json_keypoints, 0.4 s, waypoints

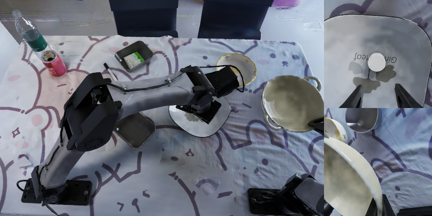R 190 -394 150, 39 33 -86, -64 -57 -52, 7. L 268 -101 60, 25 -17 -95, -56 -83 0, 49. Camera -77 -1 737, 46 4 -89, 5 -100 -2
{"right": {"points": [143.1, -434.2, 253.0, 199.0, -386.2, 157.3, 181.6, -401.8, 143.1]}, "left": {"points": [237.7, -81.2, 174.8, 248.2, -129.7, 60.2, 287.2, -72.6, 60.5]}}

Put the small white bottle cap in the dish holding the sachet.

{"right": {"points": [143.1, -434.3, 253.0, 196.7, -388.5, 155.3, 183.9, -400.0, 145.0]}, "left": {"points": [244.6, -82.7, 176.5, 257.4, -133.3, 62.9, 296.4, -75.1, 63.0]}}
